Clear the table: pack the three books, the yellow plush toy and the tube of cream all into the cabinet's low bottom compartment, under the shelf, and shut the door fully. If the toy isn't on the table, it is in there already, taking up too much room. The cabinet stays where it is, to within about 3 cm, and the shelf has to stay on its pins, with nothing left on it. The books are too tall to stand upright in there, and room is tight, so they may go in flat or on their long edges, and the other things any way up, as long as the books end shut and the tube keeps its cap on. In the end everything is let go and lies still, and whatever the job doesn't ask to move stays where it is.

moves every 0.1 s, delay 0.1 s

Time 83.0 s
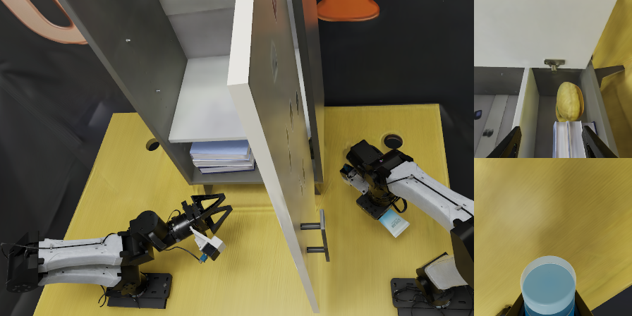C555 R539753361498600509570495571040 L450716355594498533502600498063

R506493459500453493490 L515523417504551502493
R505493461500453493490 L510525418504551503493
R504494463500454493490 L506525418504551503495
R504495463500455492490 L501525418504551503500
R502496464500455492490 L497523420503551502500
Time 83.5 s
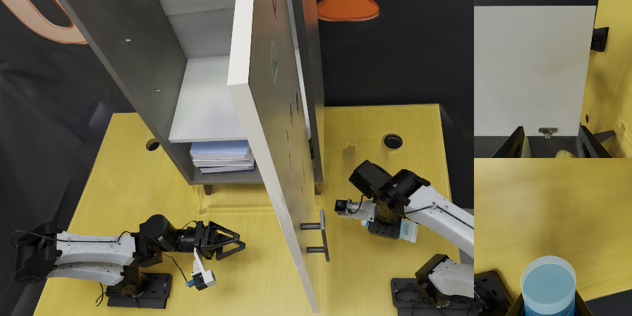C555 R539748347495599514520488597040 L456724330598501478499600499057

R502496464500456492490 L495518423503551500500
R500497464500457493490 L494514426502550498500
R499497464500458493490 L491514427501550498500
R497497463500459494490 L488516432501548498500
R495497463500460494490 L486518437500545499500
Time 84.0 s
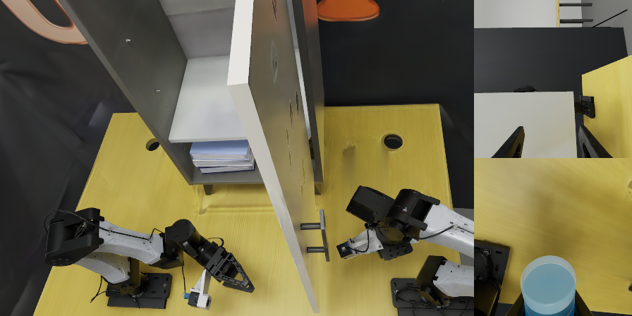C555 R536745334491599513463484592040 L459730306571501429500600500057

R492495460499461495490 L485519445500541500500
R489493458499463496490 L485520450500537502500
R486491451498464497490 L489520459500530504500
R484490446497464497490 L492521467499523506500
R483491437496464496490 L493520479499515507500
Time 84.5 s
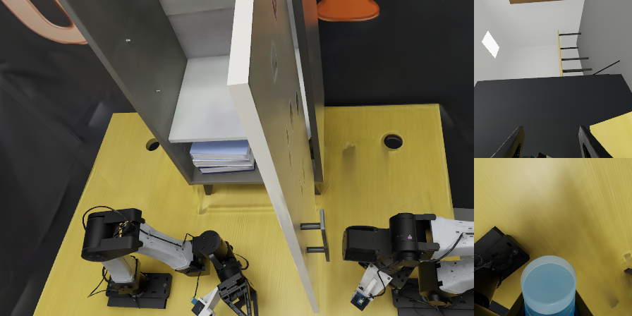C555 R530742316486599507418485556040 L459733290538498408505600500057

R482492432495465495490 L491518487500510508500
R479493426495463494490 L491514492500507508500
R476492423495462494490 L492513493500505507500
R470494426497461494490 L493513493500505508500
R467494430498459494490 L493514493500504508500
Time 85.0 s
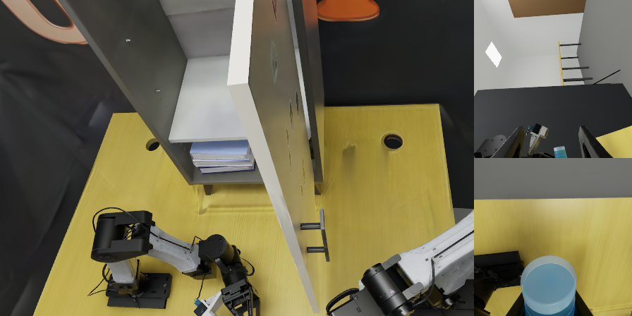C555 R521740287495600499400495505040 L458734288533498406505600500057

R461497443500458494490 L494514494500504508500
R456499452502456494490 L496512496500502507500
R453501467503456495490 L498509499500501505500
R452502478504456496490 L499505500500500503500
R456503491504460496490 L499503500
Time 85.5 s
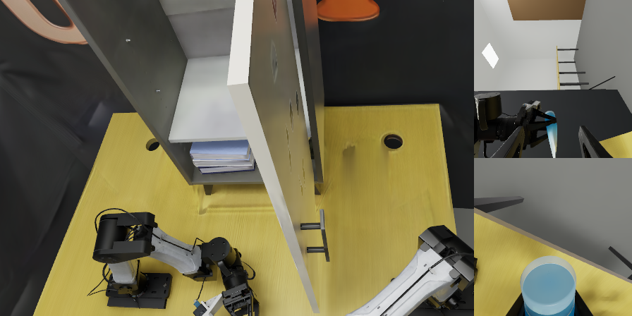C555 R500739266499600498411498455040 L457737286530500405499600499057

R458503500505464496490 L499502500
R463504505504472497490
R469504505504479498490
R485505506503486497490
R497505506503492496490
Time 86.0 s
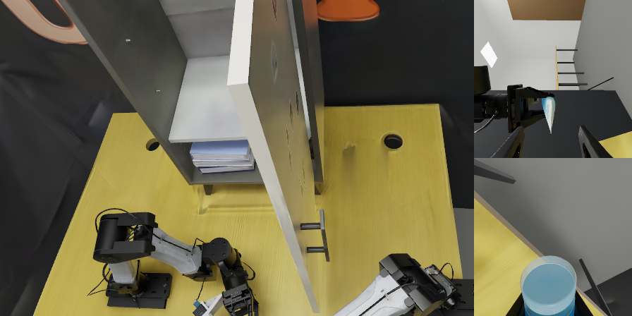C555 R482739263496600498429496430040 L457737286530500405498600499057

R505505506503495495490
R506505505503497495490
R505505505503498496490
R505505504503499496490
R504504504503500497490
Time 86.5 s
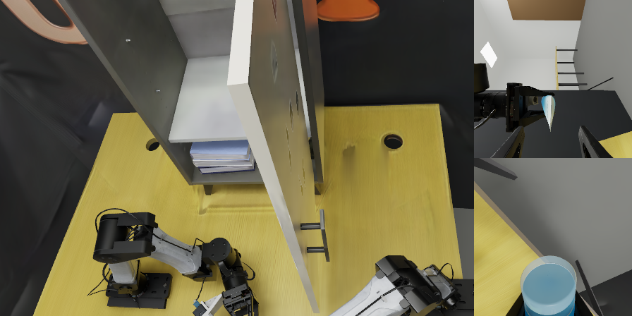C555 R483739264498600500432499427040 L457737286530500405498600499057

R503503503502500497490
R502501502
hold
hold
hold
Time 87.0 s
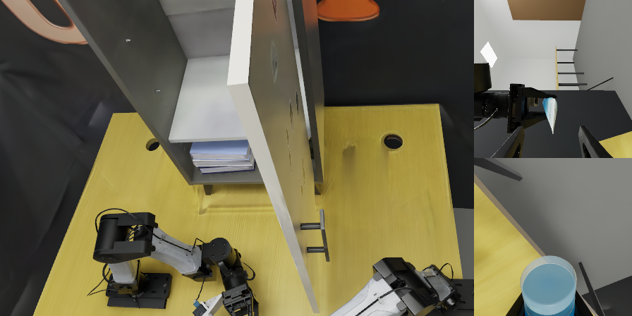C555 R483740265501600502432502427040 L457737286530500405498600499057

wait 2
L510502492501499497500
L519504483502499494500
L525503478502499494500
L527500479501498494500
L526499483501498496490
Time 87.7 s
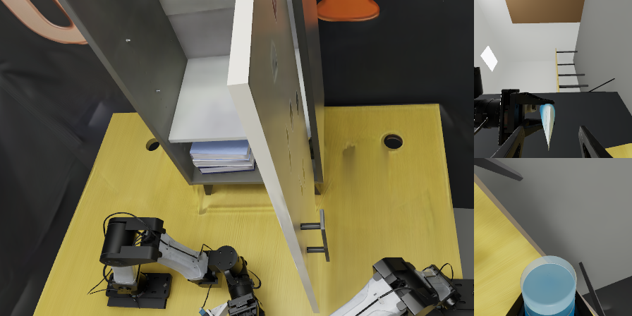C555 R483740265501600502432502427040 L461739280528500404502600500057

L524500485501498498490
L522497485501499497488
L519496485500499497493
L514497490
L510498496
